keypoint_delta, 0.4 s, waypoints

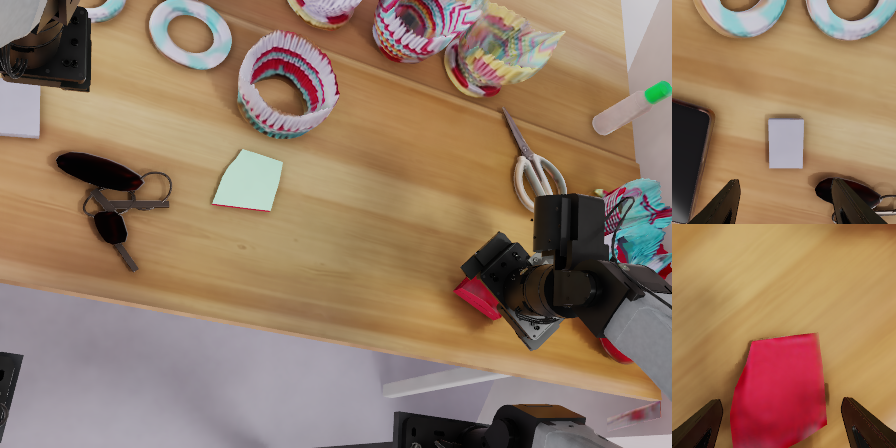R 551 683 219, 26 94 24, 71 -2 -70, 88. L -40 620 359, -3 97 24, 99 0 12, 66. Camera 710, 40 85 34, 91 -42 0

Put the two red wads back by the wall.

R500435503503499498497500504 L500500500496500499505500500
